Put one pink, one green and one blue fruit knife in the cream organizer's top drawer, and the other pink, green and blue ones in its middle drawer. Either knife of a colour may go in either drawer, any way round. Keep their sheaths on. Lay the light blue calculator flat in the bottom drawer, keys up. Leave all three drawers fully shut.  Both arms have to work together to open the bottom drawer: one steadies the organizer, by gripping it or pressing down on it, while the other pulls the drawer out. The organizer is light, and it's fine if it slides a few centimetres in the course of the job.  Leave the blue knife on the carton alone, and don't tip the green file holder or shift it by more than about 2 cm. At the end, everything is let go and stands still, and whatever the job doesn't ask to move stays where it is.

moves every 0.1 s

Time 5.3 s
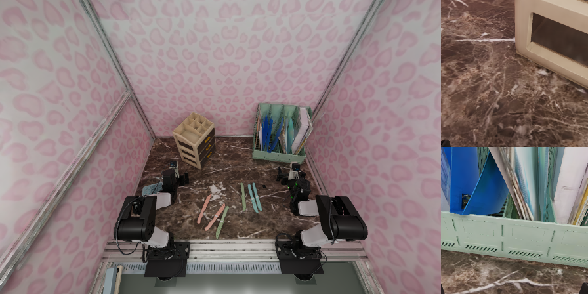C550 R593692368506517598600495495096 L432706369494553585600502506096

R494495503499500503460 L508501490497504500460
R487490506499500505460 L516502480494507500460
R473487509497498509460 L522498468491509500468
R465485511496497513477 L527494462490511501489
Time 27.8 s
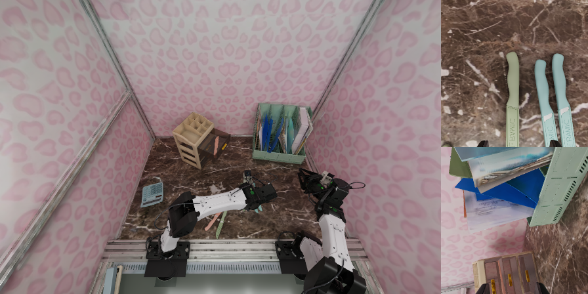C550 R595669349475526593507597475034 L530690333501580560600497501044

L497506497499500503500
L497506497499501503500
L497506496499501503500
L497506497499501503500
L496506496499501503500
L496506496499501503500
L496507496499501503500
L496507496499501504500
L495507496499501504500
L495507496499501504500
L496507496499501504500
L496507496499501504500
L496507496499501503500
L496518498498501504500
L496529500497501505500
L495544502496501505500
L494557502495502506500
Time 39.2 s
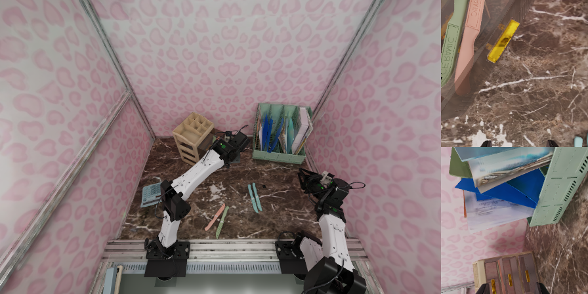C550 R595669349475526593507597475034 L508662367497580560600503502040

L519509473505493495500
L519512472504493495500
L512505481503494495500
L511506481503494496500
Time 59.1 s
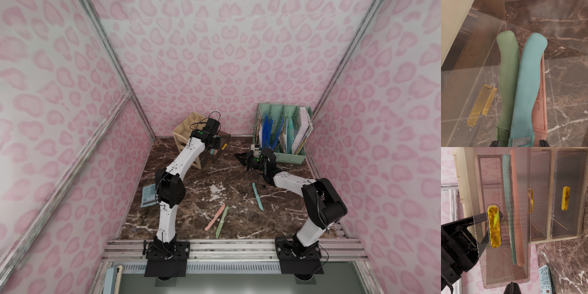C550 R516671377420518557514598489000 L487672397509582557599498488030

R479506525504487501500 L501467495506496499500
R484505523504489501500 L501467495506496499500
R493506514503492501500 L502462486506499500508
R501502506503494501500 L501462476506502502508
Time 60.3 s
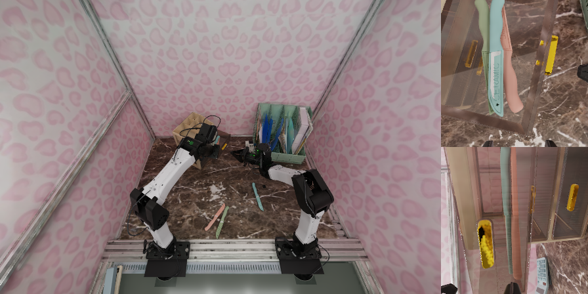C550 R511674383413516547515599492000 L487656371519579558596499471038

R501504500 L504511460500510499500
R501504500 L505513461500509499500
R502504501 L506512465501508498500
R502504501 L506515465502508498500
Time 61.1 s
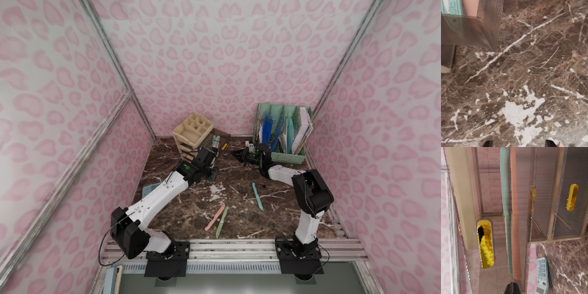C550 R511674383413517547515599492000 L486671349524582552591500458038

R501504500 L498518467502503500500
R501504500 L500517469502503499500
R502504500 L500519468502503499500
R502504501 L501512478
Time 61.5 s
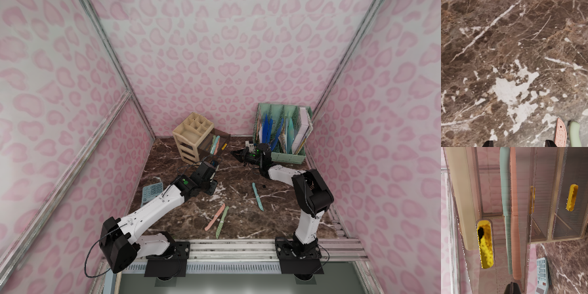C550 R511674383414517547515599492000 L485679337526583550588502452038

R501504500 L501512478501501498500
R501504500 L501514477501501498500
R501504500 L501521468500503499500
R501504500 L500514476
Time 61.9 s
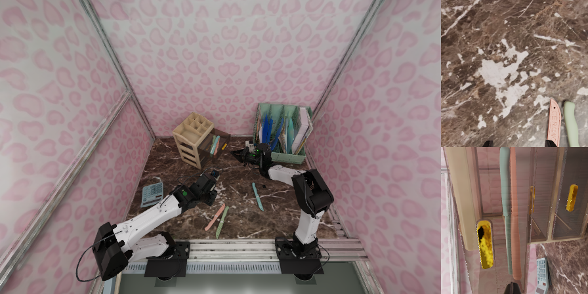C550 R511674383414517548515599492000 L486685328528583548585502447038

R501504500 L500513477500501498500
R501504500 L500515476500501498500
R501503500 L500522468500503499500
R500503500 L500516476
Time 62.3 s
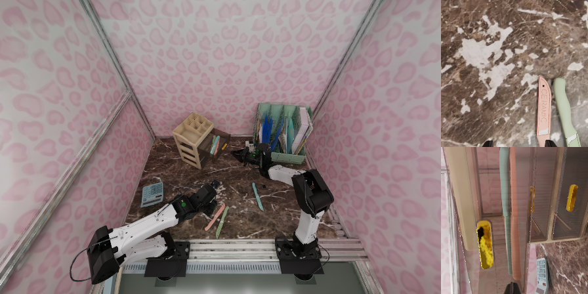C550 R511674383414517548515599492000 L486692319530584546582502442038

R500503500 L500513480500500499500
R501503500 L500510484500499498500
R501503500 L500512482
R501503500 L499512483500499499500
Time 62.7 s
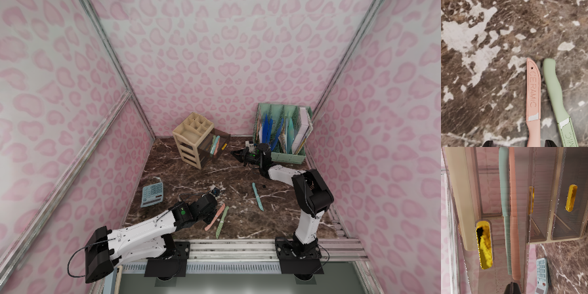C550 R512674383414517548515599492000 L486696312532584544580501440038

R501503500 L499509487
R501503500 L499507491500498499500
R501503500 L498505493
R500503499 L498504494500498499500
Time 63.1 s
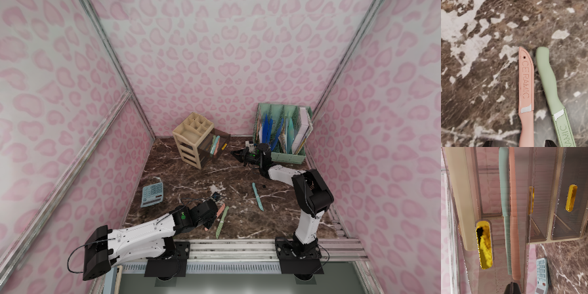C550 R512674383414517548515599492000 L486699309532584543579501439038

R500503499 L498504493
R500502499 L498504493500499499500
L498503495
L498502497499499501500
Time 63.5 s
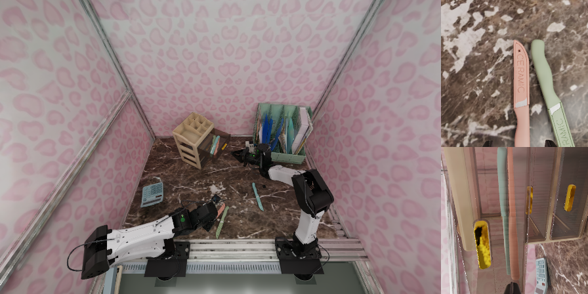C550 R512675383414517548515599492000 L486700307533584543578501438038

L499501497498499502500
L499501497
L499501498
L499499498
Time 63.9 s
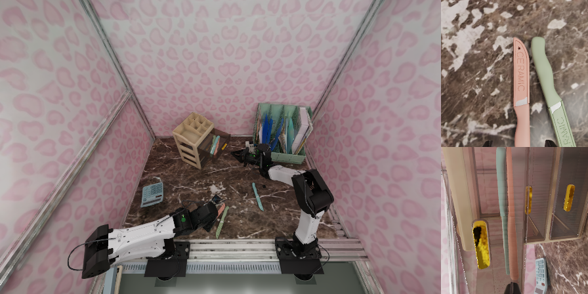C550 R512675383414517548515598491000 L486701306532585542578501438038

L499498498
L499498498
L499498498
L499498498
L499498498
L500498499
L501497500
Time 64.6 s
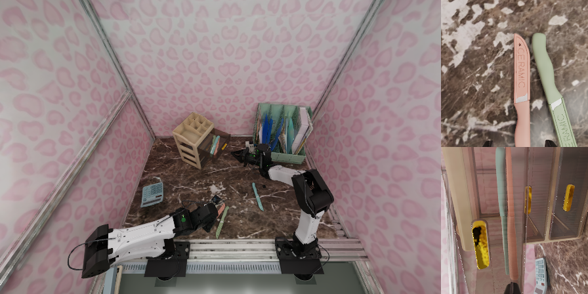C550 R512675383414517548515598491000 L485701306531585541579501438038

L501498501
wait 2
R495503507498501500500
R490506513496502499500
R483505522497502500500
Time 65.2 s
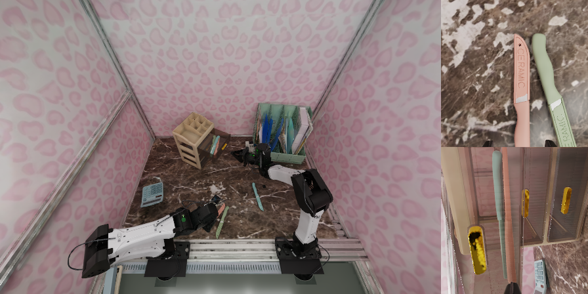C550 R511676385415519549516598490000 L485701306531586541579501439038

R476503528497502500500
R472502524
R471500519
R471500516
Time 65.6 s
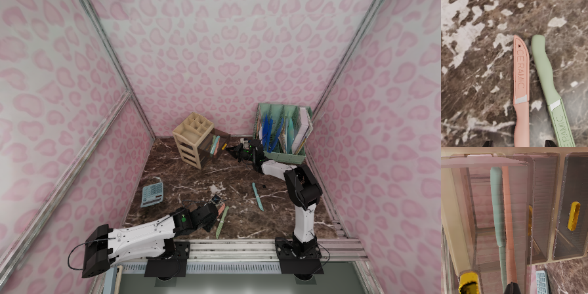C550 R504677392415520549516598489000 L486700306531585541579501439038

R469501517
R465501519
R461502521
R459502522
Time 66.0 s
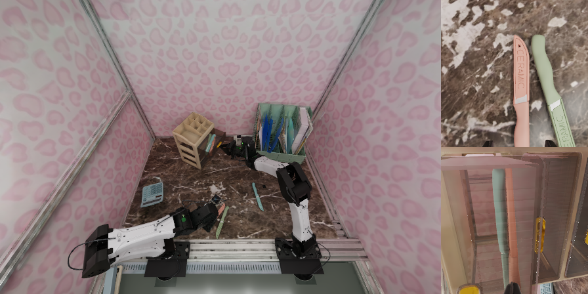C550 R495676397415520549516598489000 L486700306531585541579501439038

R459503522
R461503521
R462503519
R468503516
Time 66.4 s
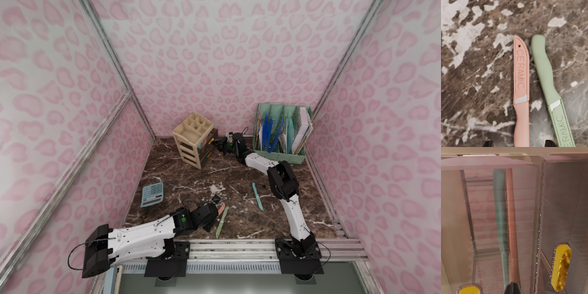C550 R482676404415519549516598490000 L486700306531585541579501439038

R473504513
R480504509
R484504507
R489504504
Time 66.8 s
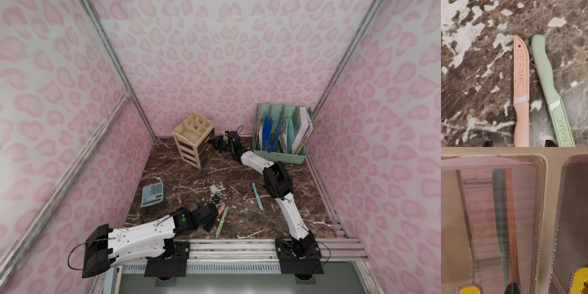C550 R477676407415520549517598489000 L486700306531585541579501439038

R492504503499500500500
R494500501501499501500
R495496500502498502500
R500492496503497503500
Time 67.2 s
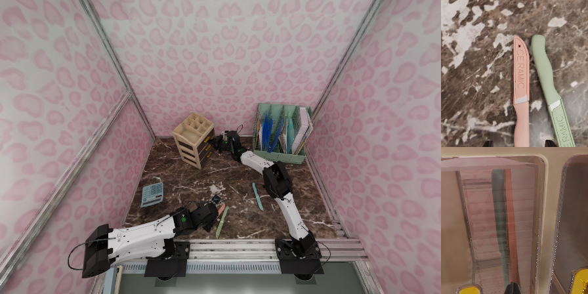C550 R477676407415520549517598488000 L486700306531585541579501439038

R506488493505496503500
R517493487505497503534
R526490481505497503534
R526488485507498505523
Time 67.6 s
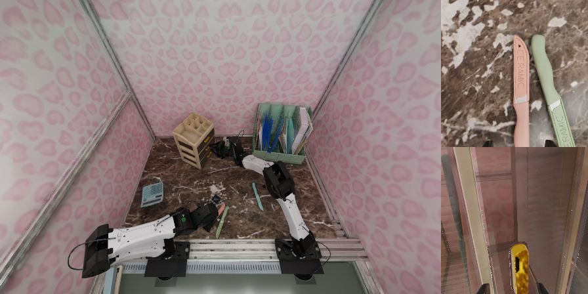C550 R481686402415525546520597484033 L486700306531585541579501439038

R521486492510498506500
R513491496510498506500
R508497495508498505500
R504497496507498504500
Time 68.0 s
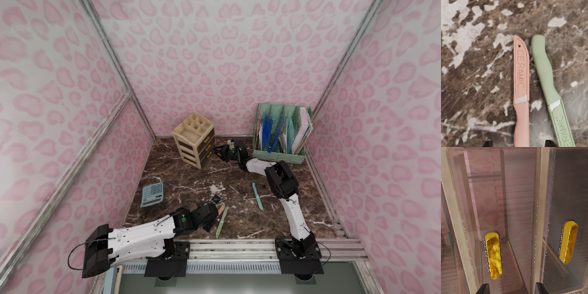C550 R487691400415523547519597486034 L486700306531585541579501439038

R502496499506498504500
R502497501505498503500
R503501501504499503500
R503505500502499502500
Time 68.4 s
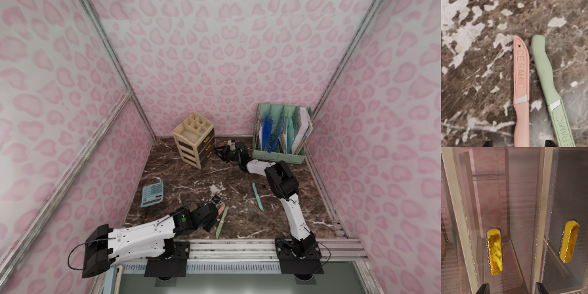C550 R487690399414520547517598489034 L486700306531585541579501439038

R500500501
R498491504501501502500
R498491504
R498491504
R498491504
R498491504
R498491504
R498491504
R498491504
R498491504
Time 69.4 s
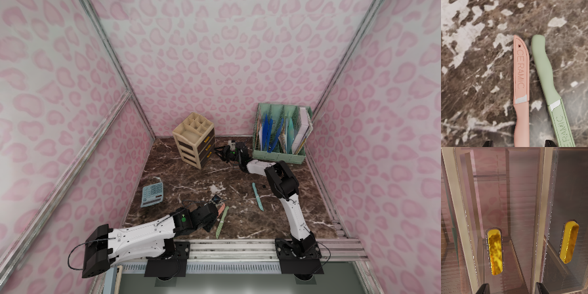C550 R487690399414519548516598490034 L486700306531585541579501439038

R499494503
R500498501
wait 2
R495503503499501500500 L501509500499501500500
R490507506498502499500 L502518500498501500500
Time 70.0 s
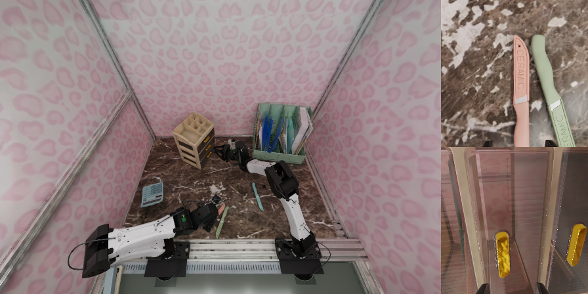C550 R487688401414518549515598490034 L486701306531585541579501439038

R482507511 L504532501
R476512511497501499500 L504544501497502500500
R472516508496500498500 L505546502
R472518506495499497500 L508540504499502497500
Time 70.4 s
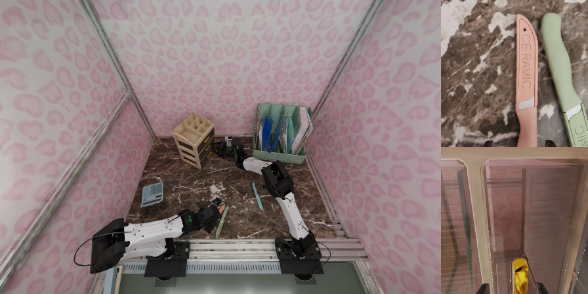C550 R481687405415516550514599492034 L485713306527588539579502439038

R477517505496499497500 L510529504501502495500
R482515505496500498500 L509522503502502495500
R489516502496500498500 L506514502502502495500
R492516500496500498500 L503511502502501497500
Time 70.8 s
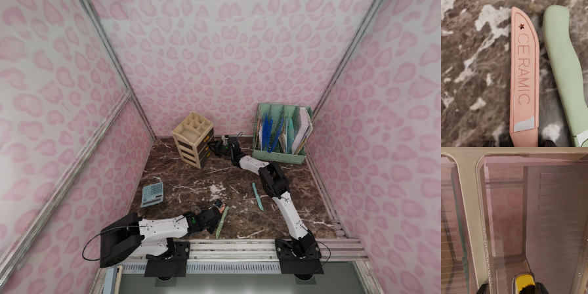C550 R477687408415517550514599491034 L487720308530587540579501439038

R494516497497499497467 L503506502502501497500
R494515497498499497467 L503503502
R495512495498498498473 L509499506501502498500
R496502494501497500488 L514497511500503497500
